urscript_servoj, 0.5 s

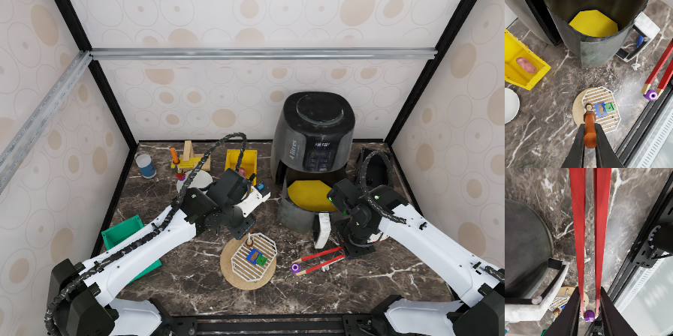R joints 31 73 63 -80 2 105, 173 -210 158, 1 -2 -100, -97 -25 -1, 25. L joints -45 77 70 -51 5 8, 238 58 210, 32 -42 -85, -80 -61 0, 15. Camera -121 58 884, 63 -2 -78, -2 -100 1
servoj([0.5391, 1.2773, 1.1082, -1.3975, 0.0286, 1.8408]) # right
rq_move(186) # right
servoj([-0.7819, 1.3501, 1.2145, -0.8816, 0.0798, 0.1362]) # left
rq_move(215) # left

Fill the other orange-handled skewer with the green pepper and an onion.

rq_move(217) # right
servoj([-0.7716, 1.3395, 1.1206, -0.8025, 0.0887, 0.1416]) # left
rq_move(255) # left
